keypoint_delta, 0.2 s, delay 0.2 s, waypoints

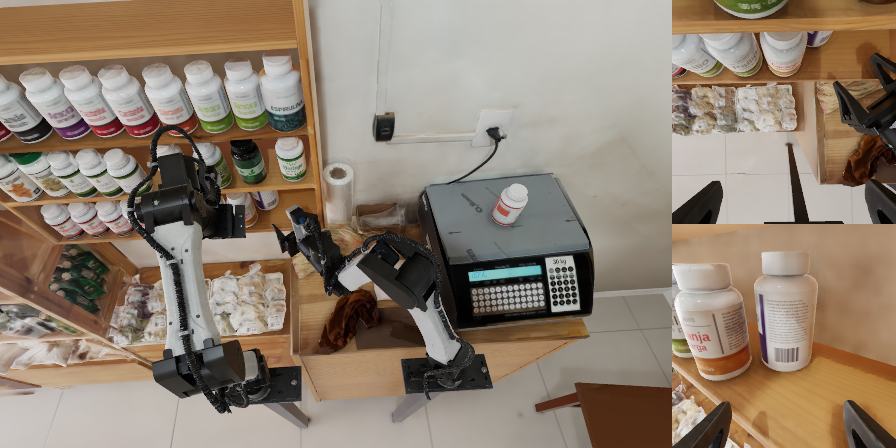R -155 808 549, -61 3 79, 79 0 61, 76. L -270 648 425, -1 90 44, 100 -1 5, 94. Camera 848, -2 83 55, 100 3 0

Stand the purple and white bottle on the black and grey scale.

R485498520504504503497502497 L500500500
